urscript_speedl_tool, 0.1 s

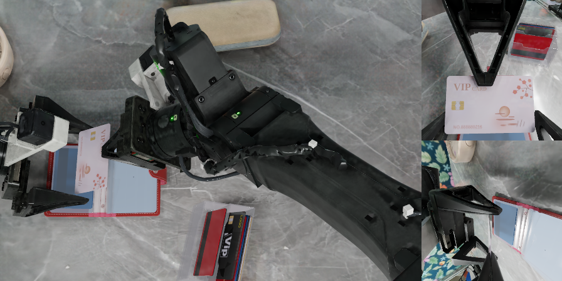R -123 663 231, -80 60 -1, 60 80 -1, 1. L -168 694 223, 90 43 -2, -1 -3 -100, 94. Camera 752, 0 94 35, 100 0 0

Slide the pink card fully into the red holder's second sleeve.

speedl(in_tool([0.000, 0.000, 0.000, 0.00, 0.00, 0.00]), a=5) # right
rq_move(255) # right
speedl(in_tool([0.000, 0.000, 0.000, -0.03, -0.01, -0.03]), a=5) # left
rq_move(0) # left
